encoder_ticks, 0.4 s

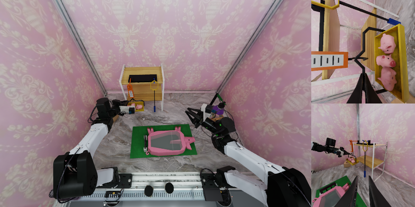R joints 14 66 26 49 -38 6, 308 -125 291, 61 78 12, 79 -62 -1, 25. L joints 6 79 49 9 30 90, 419 262 240, 86 -42 -30, -35 -3 -94, 6. Camera -51 64 797, 63 0 -77, 0 -100 0
2208,2795,2338,2610,1614,2121,25,2115,2943,2602,2153,2388,3076,6

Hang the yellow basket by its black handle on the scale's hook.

2208,2795,2338,2610,1614,2121,25,2112,2962,2608,2167,2387,3074,0
